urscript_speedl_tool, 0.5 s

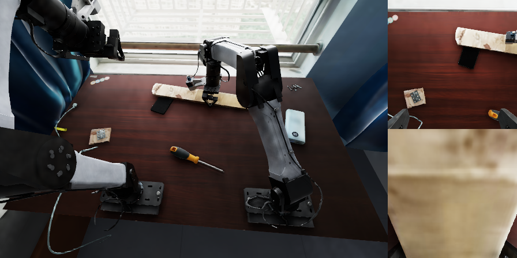R 63 553 524, 1 100 -2, 22 2 98, 95. L -248 240 384, 2 87 50, 100 2 -6, 95. Camera 568, -3 84 53, 100 4 0

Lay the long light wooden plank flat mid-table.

speedl(in_tool([0.000, 0.000, 0.000, 0.00, 0.00, 0.00]), a=5) # right
rq_move(0) # right
speedl(in_tool([0.000, 0.000, 0.000, 0.00, 0.00, 0.00]), a=5) # left
rq_move(0) # left
